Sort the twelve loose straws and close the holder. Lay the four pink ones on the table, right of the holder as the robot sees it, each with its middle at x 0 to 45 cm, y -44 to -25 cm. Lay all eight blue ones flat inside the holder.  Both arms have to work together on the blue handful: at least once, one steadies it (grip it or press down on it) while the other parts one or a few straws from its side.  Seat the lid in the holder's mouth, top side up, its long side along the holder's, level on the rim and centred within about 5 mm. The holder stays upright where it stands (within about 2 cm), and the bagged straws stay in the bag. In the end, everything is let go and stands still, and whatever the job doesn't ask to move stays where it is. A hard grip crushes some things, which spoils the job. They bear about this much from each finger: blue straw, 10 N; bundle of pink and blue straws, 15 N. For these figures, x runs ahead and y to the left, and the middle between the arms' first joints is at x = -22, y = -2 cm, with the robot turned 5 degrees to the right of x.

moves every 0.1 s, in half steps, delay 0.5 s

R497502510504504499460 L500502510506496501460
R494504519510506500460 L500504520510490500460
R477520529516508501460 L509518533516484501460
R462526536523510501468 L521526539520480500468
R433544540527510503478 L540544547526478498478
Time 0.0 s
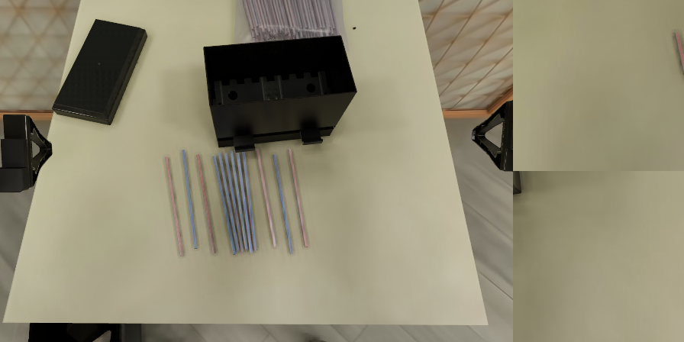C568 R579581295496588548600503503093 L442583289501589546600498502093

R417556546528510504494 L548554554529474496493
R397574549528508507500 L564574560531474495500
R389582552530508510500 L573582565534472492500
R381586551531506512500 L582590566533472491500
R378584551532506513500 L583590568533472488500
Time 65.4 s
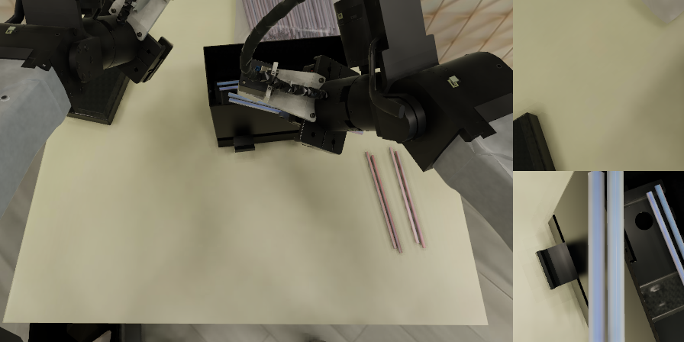C568 R517603318454580539518466592012 L467605349522564574578534448066

R490508540504482502500 L409544620517438472500
R491502532504490505500 L416542612515442476500
R492498516502494506500 L432532590514454482500
R493494510502494506500 L448528571510464487500
R493492508502496506500 L466514545508478494500
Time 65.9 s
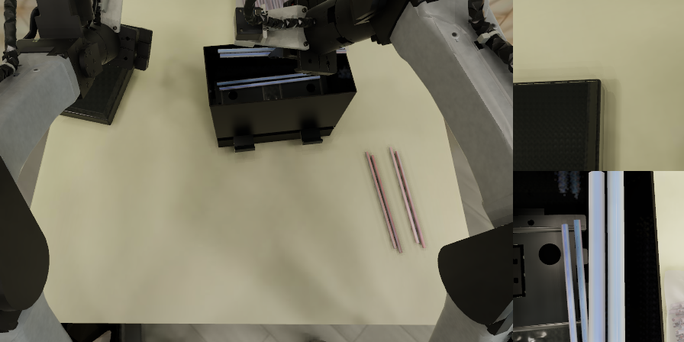C568 R513604342448579531490458590012 L448628369503563578598513486091

R493494508501496504500 L476498535509488498500
R493496508 L484488519508494501500
R493496508501496504500 L487484512507496502500
R496500505 L490486507505496504500
L490486507505496504500
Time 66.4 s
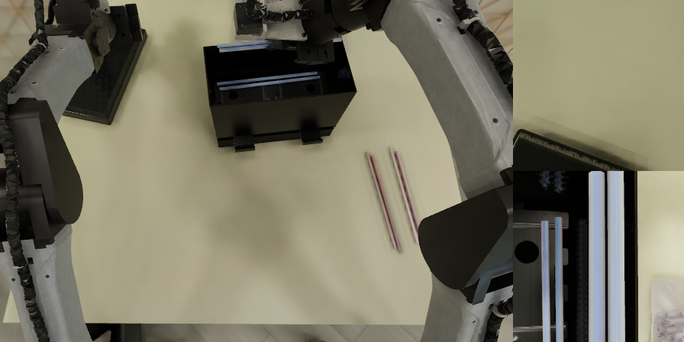C568 R512605346447579530486456589012 L435640389487560579599500516091

L492488506505496504500
L492490506504498502500
L495492506
L495492506
L495494504
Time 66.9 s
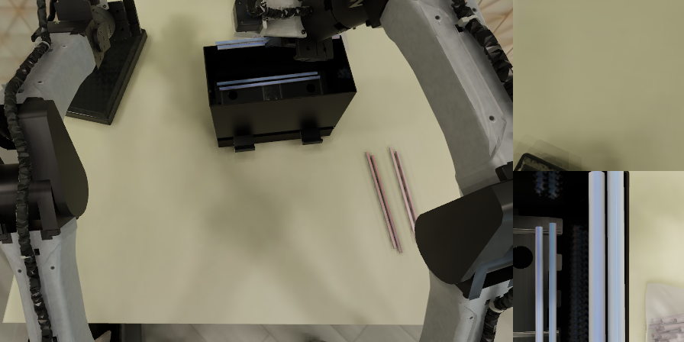C568 R512605347445578530485456588012 L433640391486559580598498519091

L497496502
L500496503
hold
hold
hold
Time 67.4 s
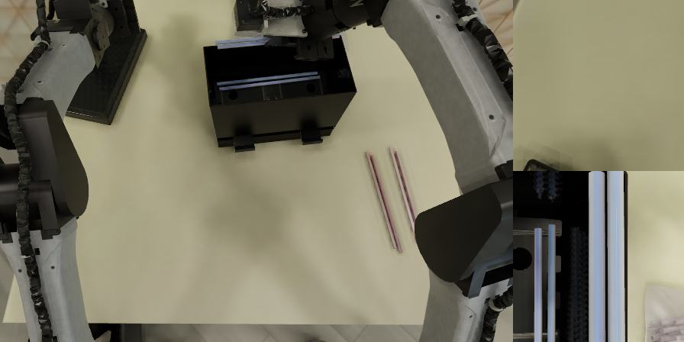C568 R512605347445578530485456588012 L433640392485558580598499520091

hold
hold
R501506502499502498500 L500508503
R502514503498502497500 L499516506496500501500
R504530505494504492500 L498524517
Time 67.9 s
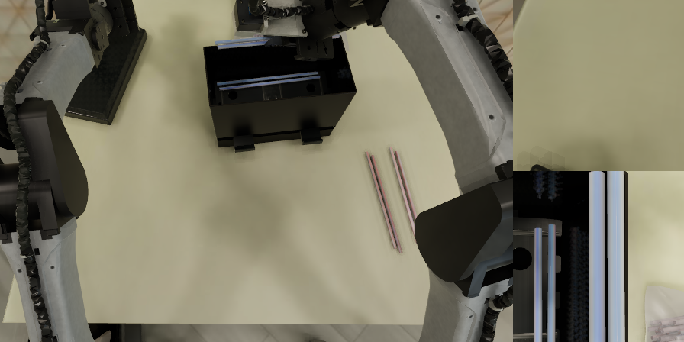C568 R512605347445578530485456588012 L432639392484557581598499520091

R505546506492506489500 L495532526
R505568506486508485500 L493540528
R508584507483510480500 L493546525494500499500
R506594508480510480500 L494546512494500499500
R502596506479510478500 L496542501
R497578502484508482500 L498536494493500500500
R494562499486506485500 L500528493494500499500
R494538499492504489500 L502550483486500498500
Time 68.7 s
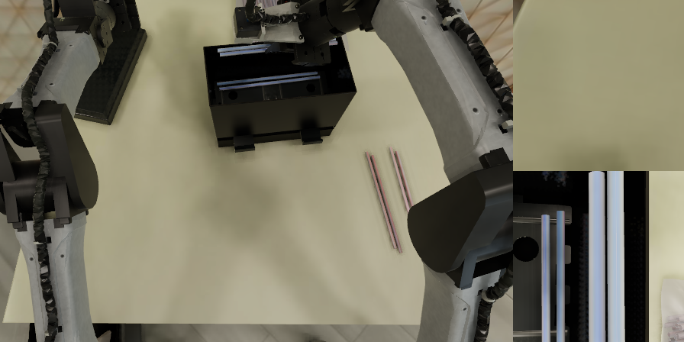C568 R512612348448581527485460590012 L431642399484555582598499520091

R494524502495504494500 L503576470478500497500
R497514500496504495511 L511596457469504495500
R496508495496504495511 L518618444461508494500
R496504495499502496507 L532614429455516493500
R496504498 L542610416451522491500
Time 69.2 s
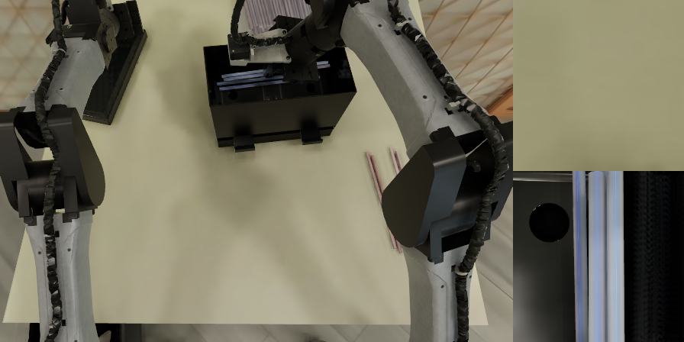C568 R513629350457588519484472595012 L431649400484557581598499520091

R494494499503502498500 L559602394443530490500
R493482500506500501500 L572598379436536490500
R493454498512498506500 L577594368432538493500
R494426495519496508500 L577588363432540496500
R494386489525496514500 L580582363433540497500
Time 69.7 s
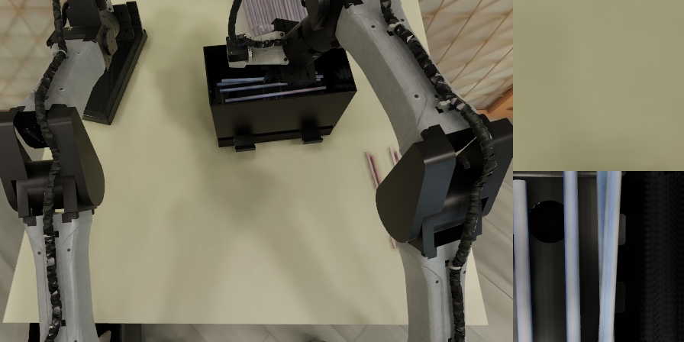C568 R513631350458589517485474595023 L431649399484556581598500519091

R495350484533494518500 L585578362434540499500
R497344482533494521500 L582574372439538498500
R498360481530494517500 L575570380444534499500
R498402487521494512500 L564568395452526496500
R502440489513496508500 L554564408456518495500
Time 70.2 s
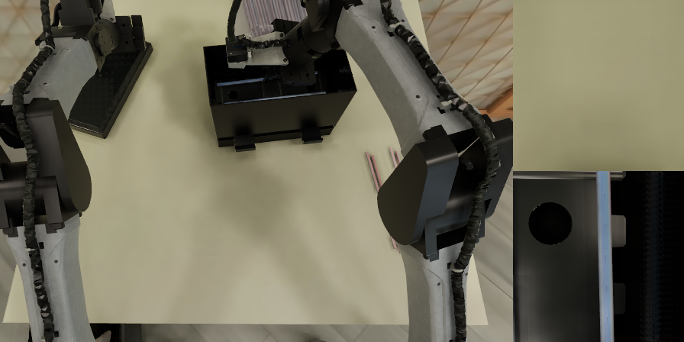C568 R512628350457588520485471595023 L437650388497569573600500504091

R501464492506498505500 L544562418461514494500
R502468493505498504500 L540562423462512493500
R502468493505498504500 L538562424462512493500
R502470493505498504500 L538562427462510493500
R502470493505498504500 L537562425462510493500
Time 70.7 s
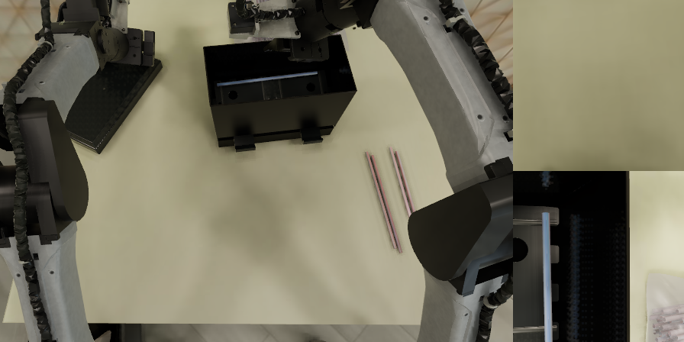C568 R511607348450580532486456589023 L444650380503576565600503492091

R502472493505498504500 L538562427462510493500
R502472493505498504500 L538562427462510493500
R504474495507500502500 L537562425462510493500
R504480495 L538562427462510493500
R500492497 L538562427462510493500
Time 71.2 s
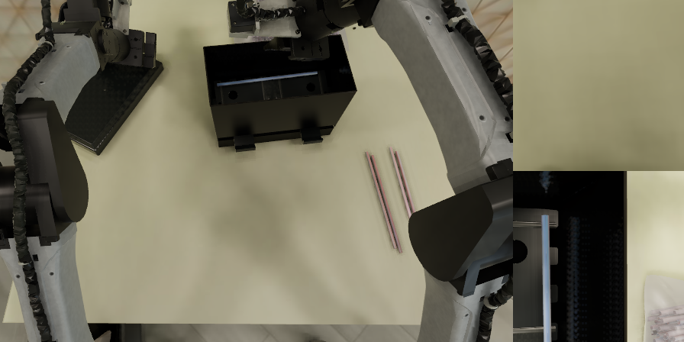C568 R511606348449580532486456588023 L445650379504576564600503491091

R498508501 L537562425462510493500
R499518506 L538562427462510493500
R500516503 L538562427462510493500
R500512503 L538562427462510493500
R500510503 L537562425462510493500
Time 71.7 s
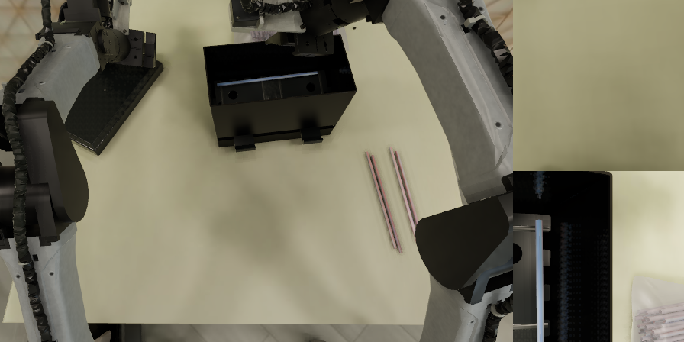C568 R512601347448578534486452587023 L445650379504576564600503491091

R500508503 L537562425462510493500
R500508503 L538562427462510493500
R500508503 L538562427462510493500
R500508503 L538562427462510493500
R500508503 L538562427462510493500
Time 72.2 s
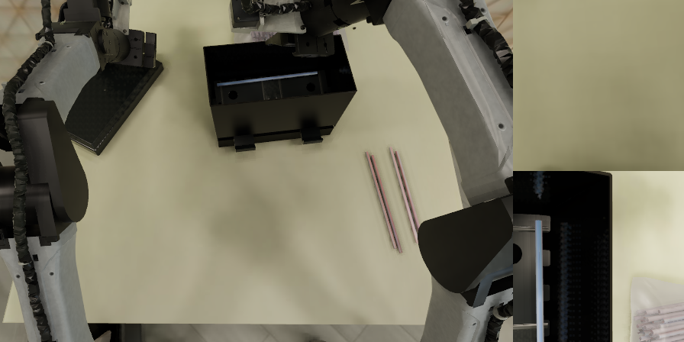C568 R512601346448578534486452587023 L445650379504576564600503491091

R501508502 L537562425462510493500
R501508502 L538562427462510493500
R501506502 L538562427462510493500
R500506500 L538562427462510493500
L537562425462510493500
L538562427462510493500
L538562427462510493500
L534552435468510494500
L531540445474508495500
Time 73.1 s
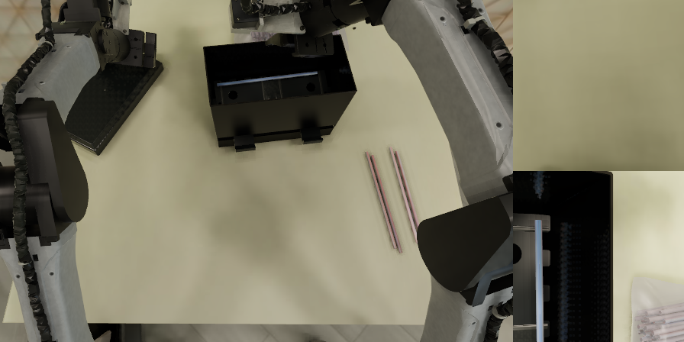C568 R512602347448578534486453587023 L445650379504576564600503491091

L523516461483506498500
L517492475493504498500
L506478478493496498500
L496466481493490498500
L483472478484474495500
L474476475474460492500
L473480487475460493500
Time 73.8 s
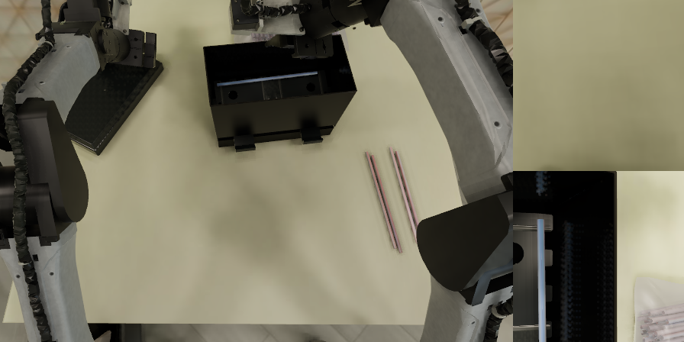C568 R512603347448578534486453587023 L445650379504576564600503491091

L476508488474462492500
L488530487477476492500
L497530492484488495500
L504526495490494497500
L504520502499498498500
L505536494
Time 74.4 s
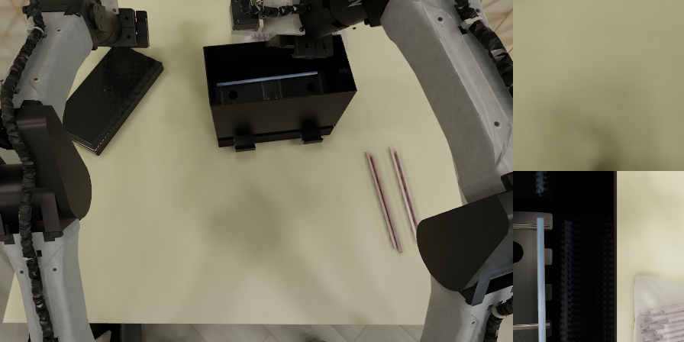C568 R512603347448578534486453587023 L441641382496577563600500506091

L506554491496498498500
L508556481490500497500
L506532485492500499500
L508538477489500498500
L511560464480500497500
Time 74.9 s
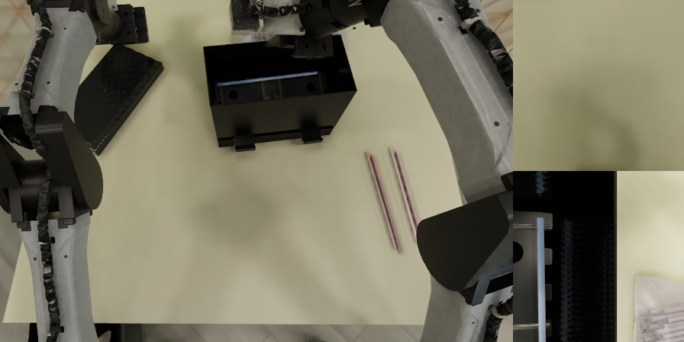C568 R512603347448578534486453587023 L439645384493580560599499513091

L515566459478506497500
L521558462480512497500
L527546460483520498500
L534532455484526499500
L529526446482522499500
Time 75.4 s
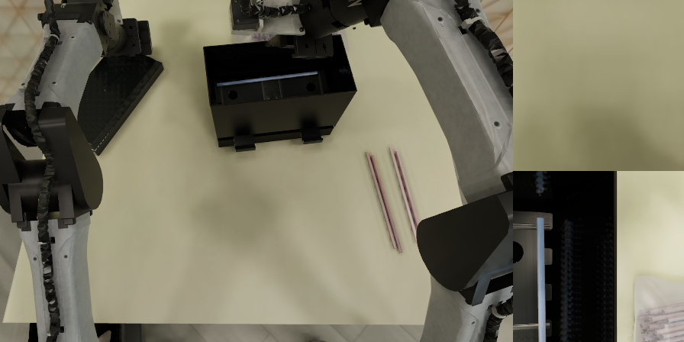C568 R512603347448578534486453587023 L439653382493582557599499514091

L527524443478518497500
L521524447476512498500
L519526451478510497500
L519524451479508498500
L517524452479508498500
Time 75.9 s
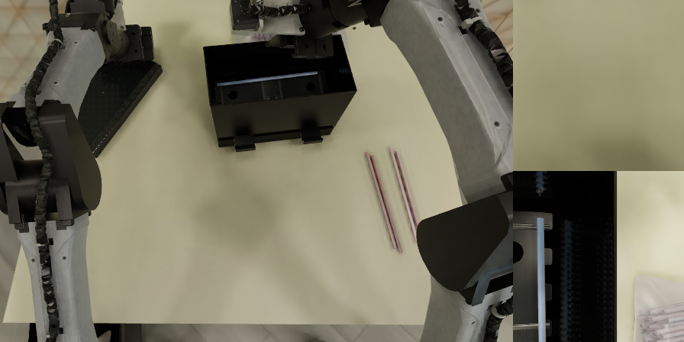C568 R512603347448578534486453587023 L440655383495580559600499509091

L517526452478508497500
L515526454478508497500
L513524458479506498500
L511524462480504497500
L509524466482504499500
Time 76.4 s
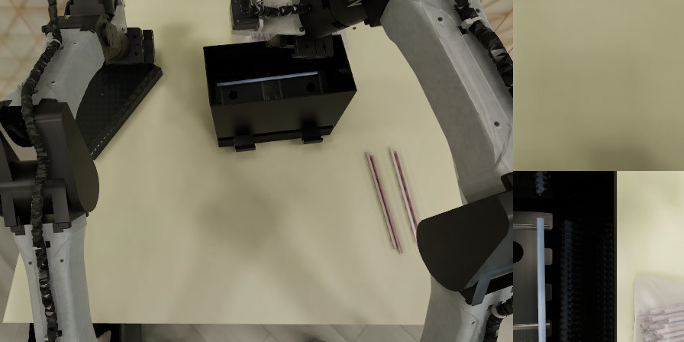C568 R512603347448578534486453587023 L441655381497581559600499506091

L509522468484502499500
L506522471486502498500
L505522474487500500500
L505522479489500498500
L504522482489500498500
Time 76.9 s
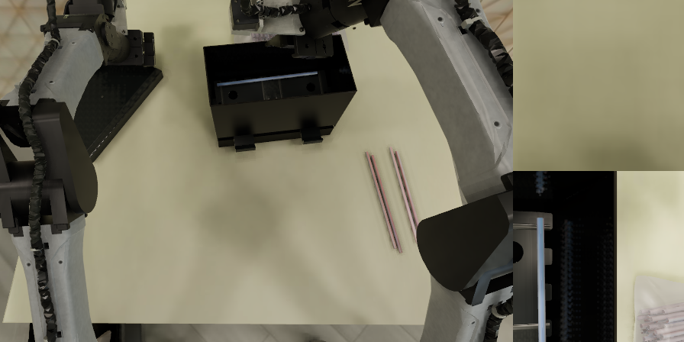C568 R512603347448578534486453587023 L442655379499582557600499504091

L504522482490500500500
L502520483490500500500
L503512488493500500500
L504502492497500500500
L499482496500498500500
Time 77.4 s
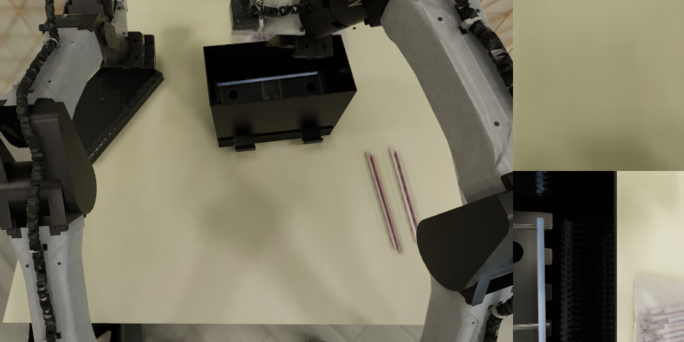C568 R512603347448578534486453587023 L442655378499583555600499503091

L497462500504496499500
L485450506504488499500
L472438516506480501500
L464432532508476501500
L458430554517474502500
L465446563522478503500
L470464557521484502500
L474480552524488502500
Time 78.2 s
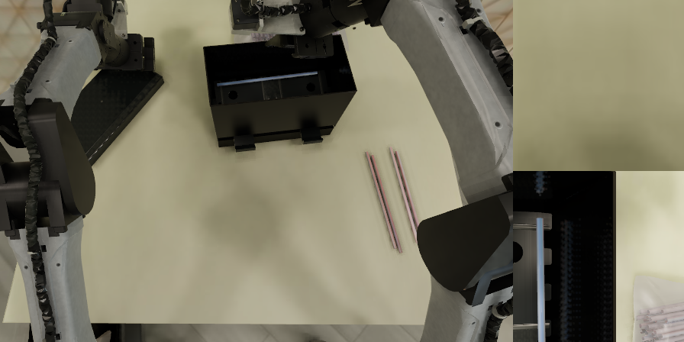C568 R512603347448578534486453587023 L443655374500587549600498504091

L477484552528490501500
L477498547527490503500
L478500544527490503500
L478486544527490503500
L479490535521492502500
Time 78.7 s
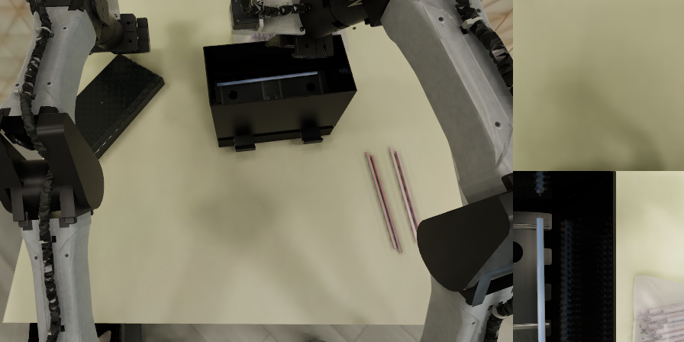C568 R512603347448578534486453587023 L440648379496586551599499510091

L482510519510492500500
L485530504500492500500
L489542496497496500500
L493552488492500499500
L499544486494506499500
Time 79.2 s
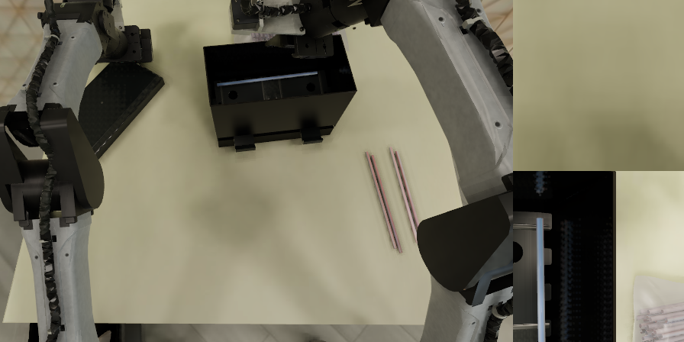C568 R512603347448578534486453587023 L440655380495585552599499511091

L505534484497512500500
L507528475497516500500
L512522469494518499500
L510520470492514499500
L505520474492508499500
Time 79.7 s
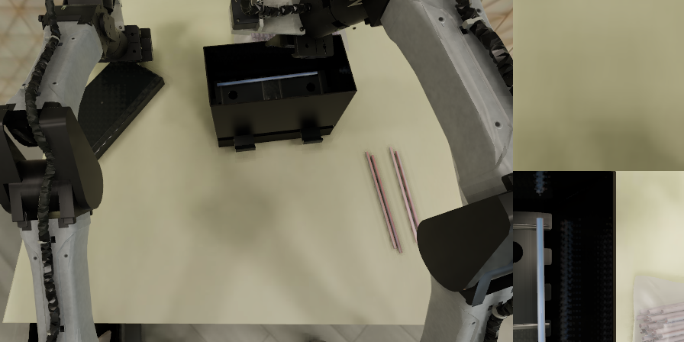C568 R512603347448578534486453587023 L440655380495584554599499511091

L501520482492504499500
L499520486493502500500
L499520488494502499500
L499520488494502499500
L499520488494500499500
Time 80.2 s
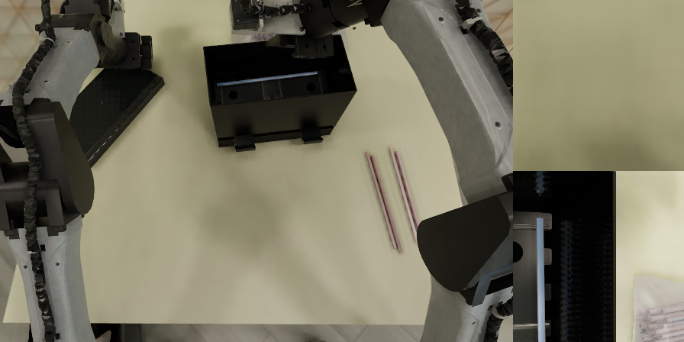C568 R512603347448578534486453587023 L441655377499584554600499503091

L498520491494500499500
L498520491494500499500
L498520491494500499500
L502520486489504498500
L507520482483508498500
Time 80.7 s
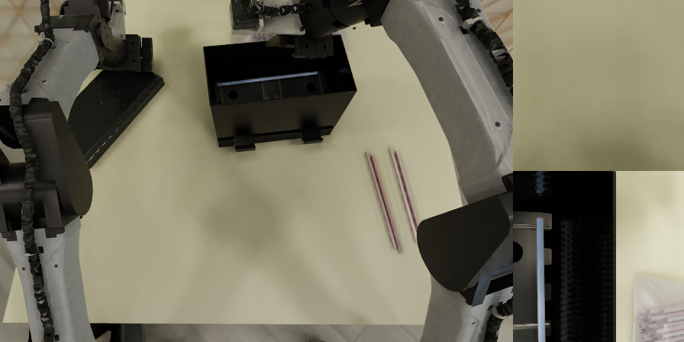C568 R512603347448578534486453587023 L442655376500584554600499502091

L509512496484510499500
L510504520493510500500
L506504535503508500500
L503506540510504500500
L503502538514504499500
L507500537517506500500
L516498528520512500500
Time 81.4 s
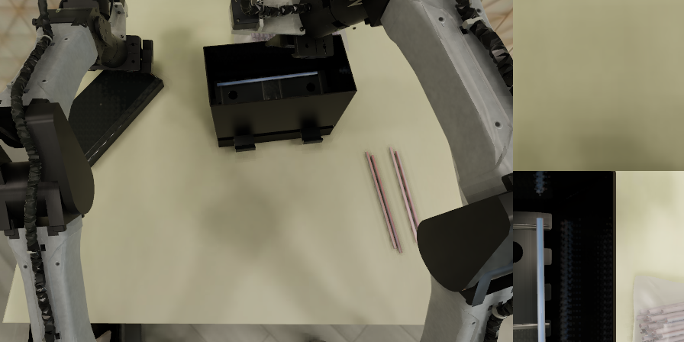C568 R512603347448578534486453587023 L442655374502588548600499498091

L525494521520518500500
L542496493516528501500
L557494473514538502500
L571496445510546503500
L580500430507550502500
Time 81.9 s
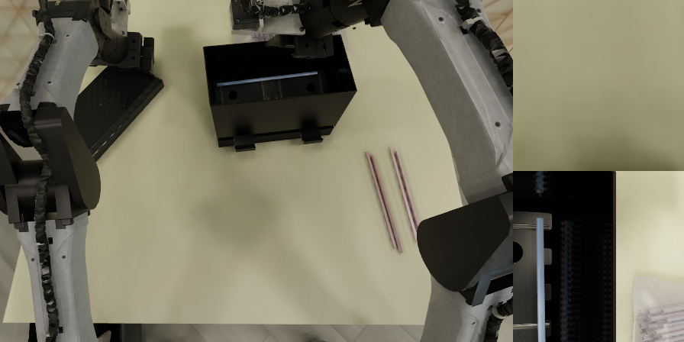C568 R512603347448578534486453587023 L443655376504588547600499495091

L577500423504552502500
L572502419504552502500
L563504414502552503500
L556504408502552503500
L550506403502552503500
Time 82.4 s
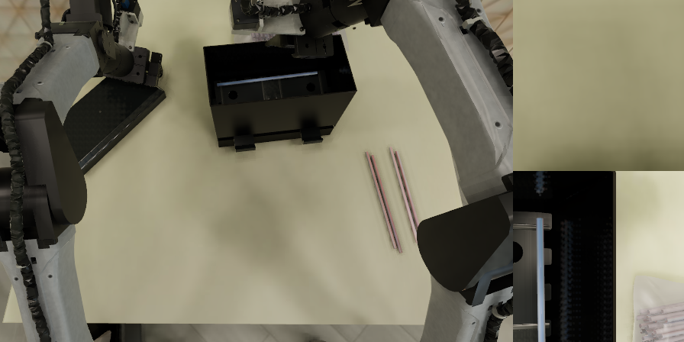C568 R512603347448578534486453587023 L450655367512586550598499478091

L546506401502552503500
L537508398502552503500
L533508396501552504500
L523508393500552503500
L515510389499552506500
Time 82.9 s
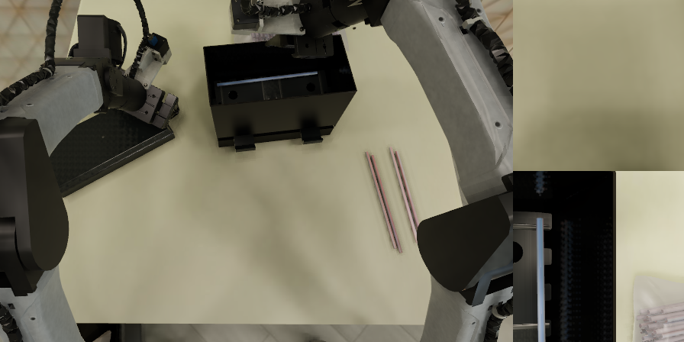C568 R512603347448578534486453587023 L461655347525587542587499450091

L506510391498548504500
L497510392496544505500
R500496503501504502500 L489510411496534505500
R498492504502510503500 L484510425496526505500
R497488492500520507500 L483510448496514505500
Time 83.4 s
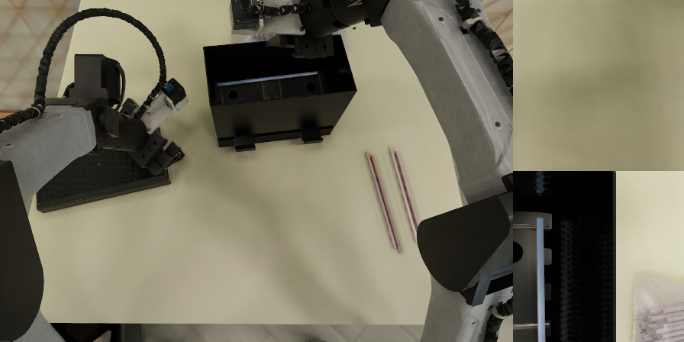C568 R512603347448578534486453587023 L467655325536587532568499426091

R497484482502528509500 L485510464496506505500
R494480452498542511500 L487500482499500506500
R486476431495552514500 L488492494500498507500
R479478398492564519500 L488468507509498506500
R479478384491574522500 L488444521518496507500
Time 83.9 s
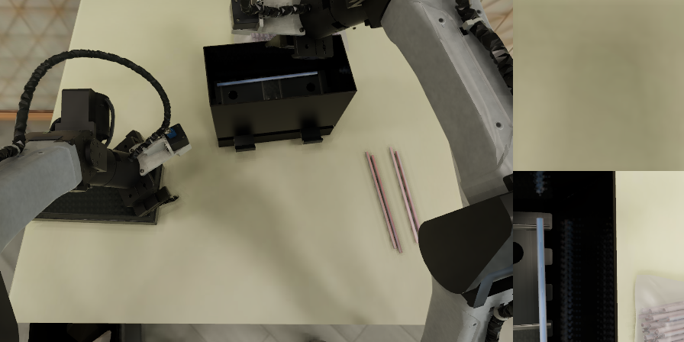C568 R512603346449578535490454588023 L468656306543588522548499412091

R467492378489578526500 L489414536531498505500
R451502384490578530500 L489388556542500503500
R426528403488570534500 L475392551544502499500
R409550418487564537500 L462406543541502495500
R396568433486560538500 L437428522532502489500
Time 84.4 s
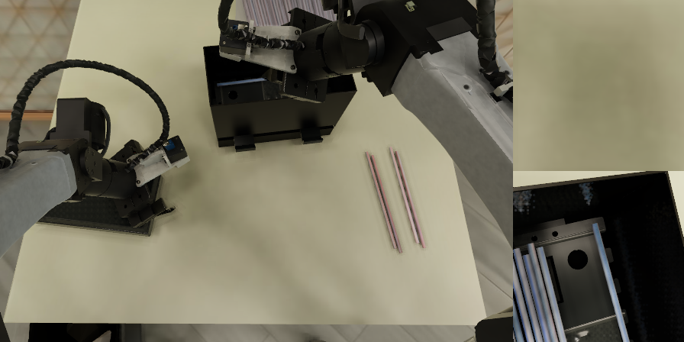C568 R511602328455579541513460591023 L467655302542589520546498411091

R389576441486556538500 L424446504525504484500
R383580447486552538500 L399456488520502483500
R379592451485550536500 L386462480518502481500
R386602467484544529540 L372466478516498481500
R394602481486538525540 L365474479514496482500
